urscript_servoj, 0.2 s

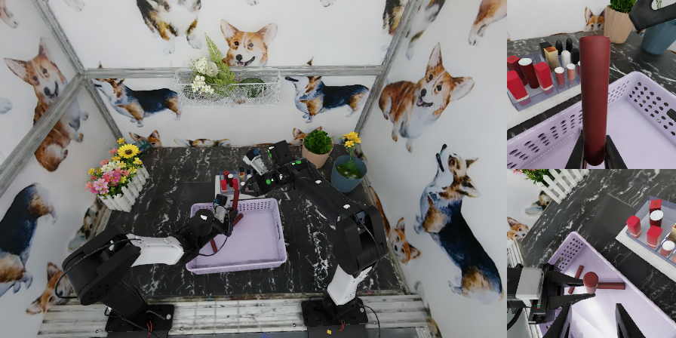R joints 22 98 84 -41 -40 -3, 350 -36 205, 13 75 -65, 68 -55 -49, 40. L joints -45 93 31 41 -6 -12, 316 18 111, 74 -57 -36, -56 -82 15, 18. Camera -129 -44 889, 64 -2 -77, -3 -100 0
servoj([0.3840, 1.7153, 1.4597, -0.7140, -0.6907, -0.0474]) # right
rq_move(144) # right
servoj([-0.7838, 1.6189, 0.5378, 0.7132, -0.1066, -0.2073]) # left
rq_move(207) # left

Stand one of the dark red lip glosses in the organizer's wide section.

servoj([0.4071, 1.7311, 1.4506, -0.6726, -0.6737, -0.0213]) # right
servoj([-0.7853, 1.6170, 0.5372, 0.7077, -0.1100, -0.2100]) # left
rq_move(249) # left
